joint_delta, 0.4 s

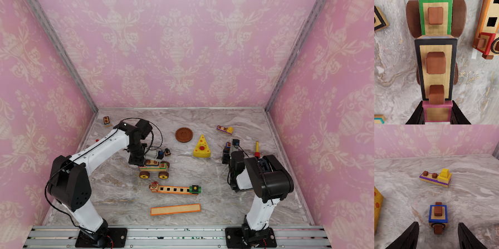R joints 9 104 21 63 11 5, 399 -281 54, 94 -6 -33, -7 -100 0, 53. L joints -26 101 82 -70 0 66, 293 166 108, 2 0 -100, -100 3 -2, 31. Camera -114 -57 872, 64 1 -77, 0 -100 -1

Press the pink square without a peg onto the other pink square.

R500500500500500500501 L502511493505500497489
